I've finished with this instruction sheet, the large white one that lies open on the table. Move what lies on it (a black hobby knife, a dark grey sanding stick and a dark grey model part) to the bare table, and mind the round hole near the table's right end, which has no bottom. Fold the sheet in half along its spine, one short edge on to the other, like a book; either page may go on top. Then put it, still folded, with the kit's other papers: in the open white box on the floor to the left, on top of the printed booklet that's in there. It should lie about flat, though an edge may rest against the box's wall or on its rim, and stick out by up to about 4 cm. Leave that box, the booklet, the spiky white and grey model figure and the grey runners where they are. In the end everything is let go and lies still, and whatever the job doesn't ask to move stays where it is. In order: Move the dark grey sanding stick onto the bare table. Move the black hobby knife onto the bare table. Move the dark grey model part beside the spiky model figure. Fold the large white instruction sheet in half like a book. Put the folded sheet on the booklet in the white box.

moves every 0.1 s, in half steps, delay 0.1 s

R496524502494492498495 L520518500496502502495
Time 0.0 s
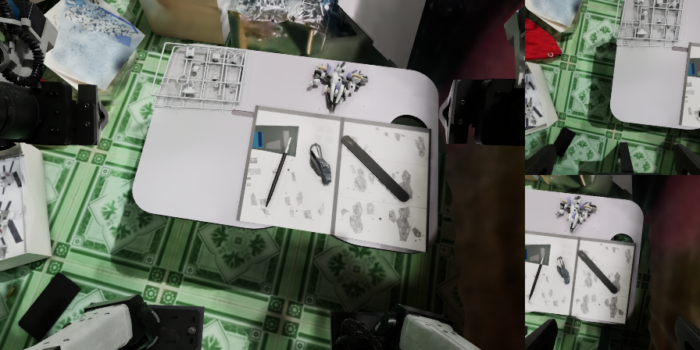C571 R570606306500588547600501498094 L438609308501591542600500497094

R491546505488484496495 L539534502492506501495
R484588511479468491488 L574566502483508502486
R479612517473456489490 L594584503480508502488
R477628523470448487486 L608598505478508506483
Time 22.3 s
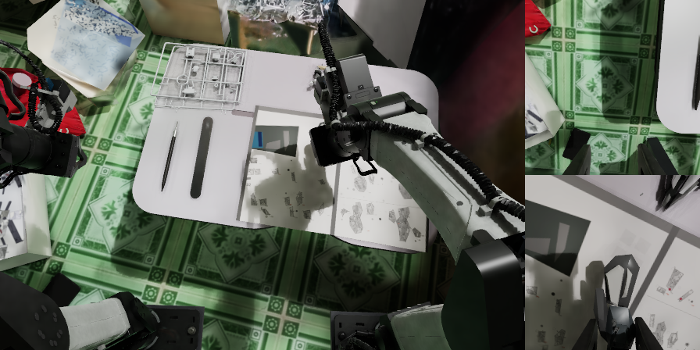C571 R534665321491596525597502525030 L418653309503597524599500485038

R586518572492576497490
R586516572492578497490
R589516572491578495490
R590518567491580495490
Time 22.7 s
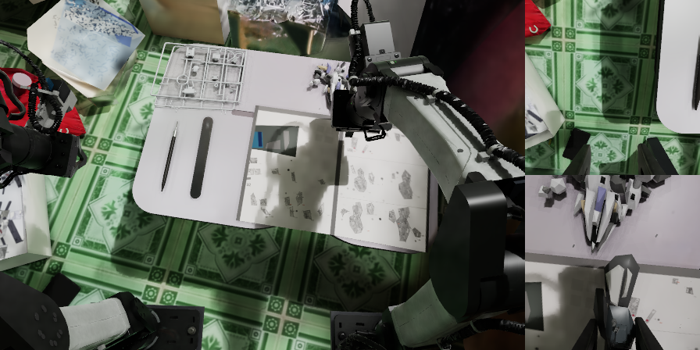C571 R544665335499597526599504491030 L418653309503597524599500485038

R592520564491580495490
R590524557488580496490
R589528554488582496490
R582536544487576495490
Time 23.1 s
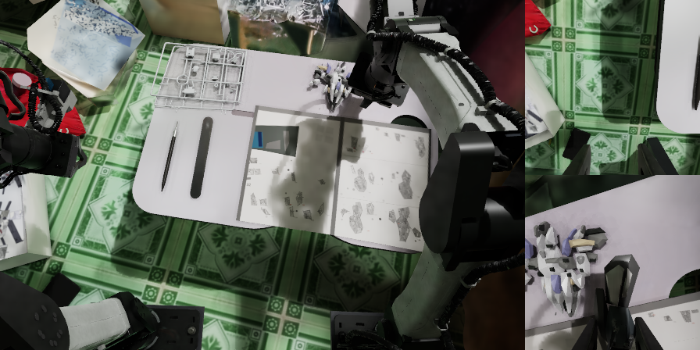C571 R555664350507597525590505456030 L418653309503597524599500485038

R577544532485570496490
R563566516485550496490
R553584506487532495490
R542586495488520493490
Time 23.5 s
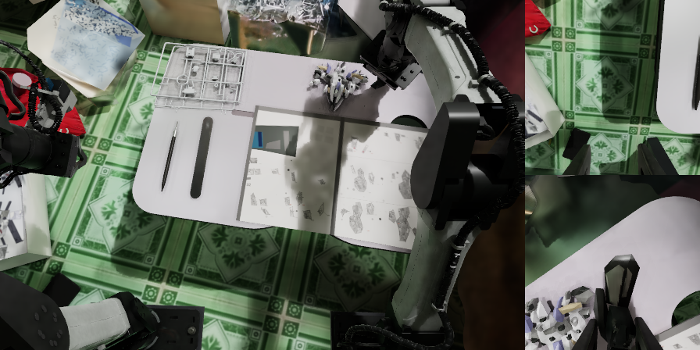C571 R564668358512597521574505433030 L418653309503597524599500485038

R532578497491512493490
R528558497493510492490
R527546498495508494490
R526540495495508494490
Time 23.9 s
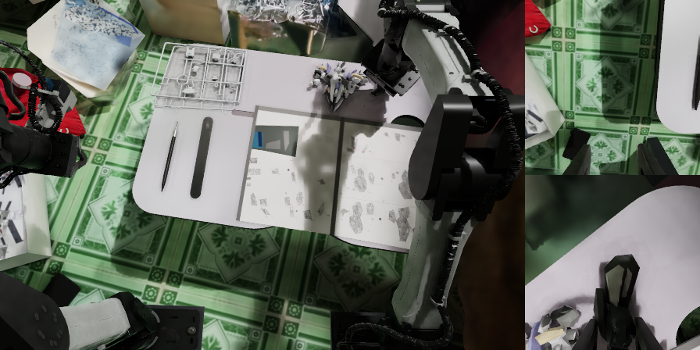C571 R565674358512598517572503430030 L418653309503597524599500485038

R525540494495508494490
R525540494495508494490
R525540494495508494490
R522536492495506494490
R515526491495504496490
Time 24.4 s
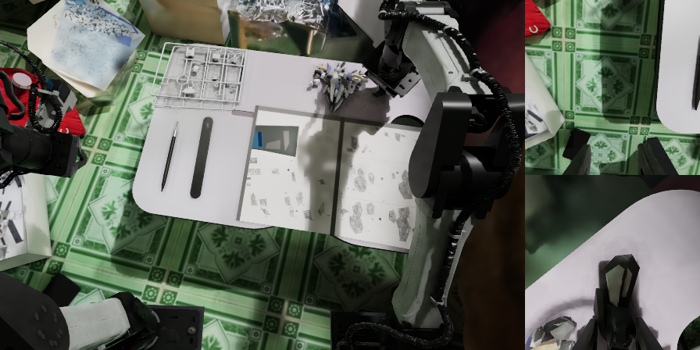C571 R567676358514598516570502429030 L418653309503597524599500485038

R506510495
hold
hold
hold
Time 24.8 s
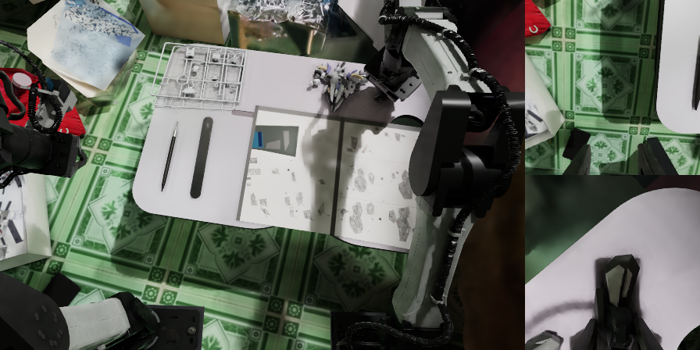C571 R568678358516598515569500428030 L418653309503597524599500485038

hold
R500500497498500499506
hold
hold
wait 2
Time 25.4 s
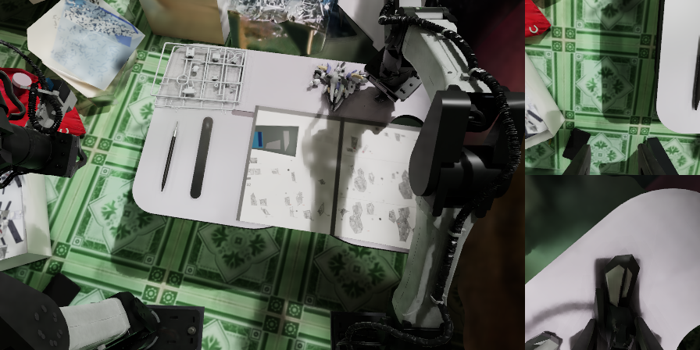C571 R569678358516598515569500428030 L418653309503597524599500485038

R498478499
R498452499
R504420482500494500500
R509390466502486501500
R520400422499468502514
R529404391500448503500
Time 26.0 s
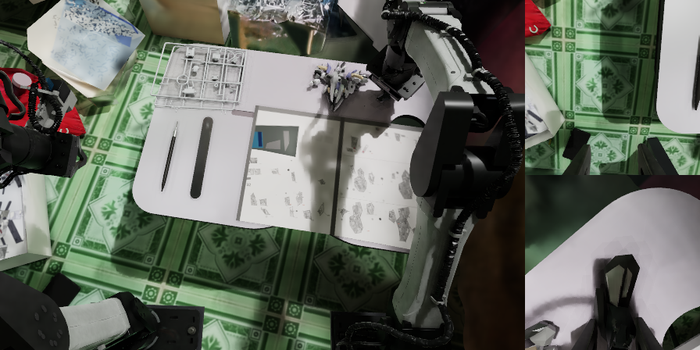C571 R570675355516598512570497429032 L418653309503597524599500485038

R532424368501434506500
R528442380507426511491
R521456392511420511495
R516462398511416511500
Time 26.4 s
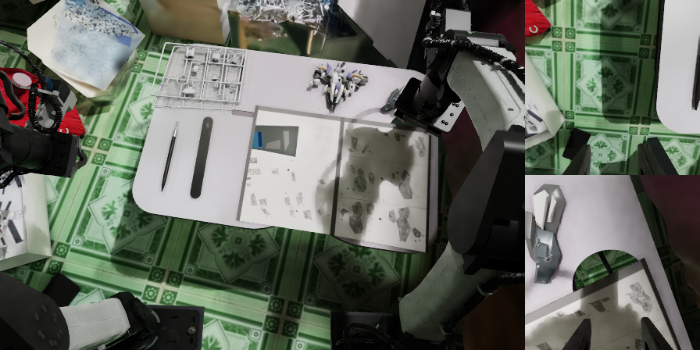C571 R578668329512599506585493447038 L418653309503597524599500485038

R512472413514424511500
R511480425515432509500
R505498445517450508500
R500510462518464506500
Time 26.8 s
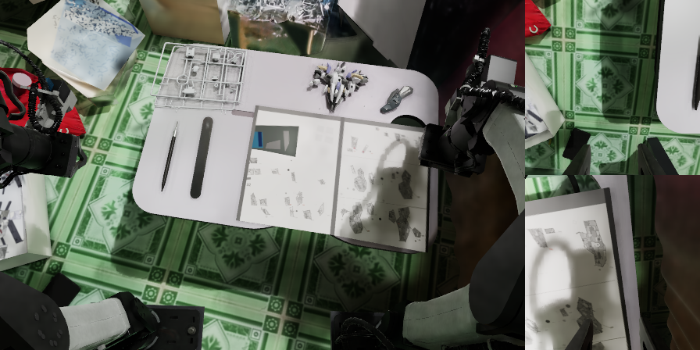C571 R583669309506600506596496473037 L418653309503597524599500485038

R497508485521474506500
R496500499522482504500
R495484516522486504500
R493474525523488503500
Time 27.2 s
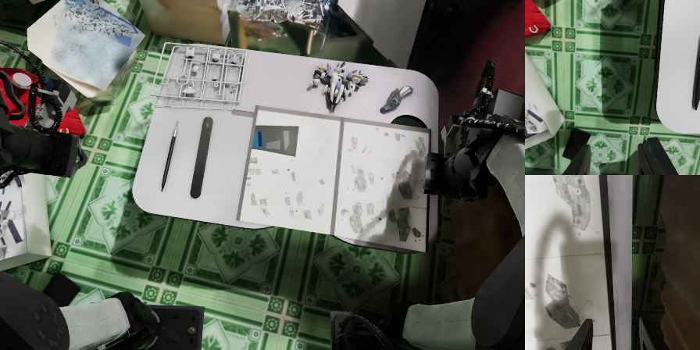C571 R584675301504600505598497481037 L418653309503597524599500485038

R491470528520488503500
R489472524519490505500
R488472521518492506500
R488472521516492505500
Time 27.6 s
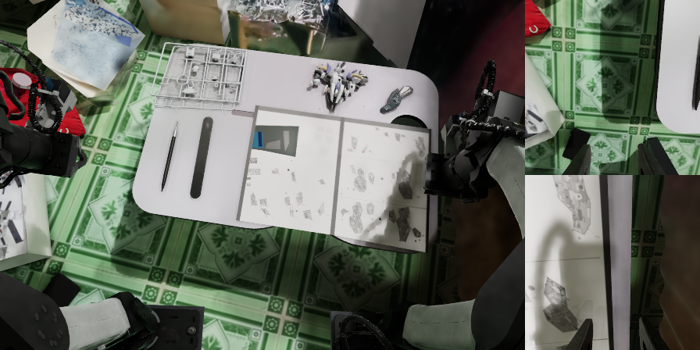C571 R584674302504600507598497482037 L418653309503597524599500485038

R491476518515492504500
R493484512510494503500
R495494506506496502500
hold
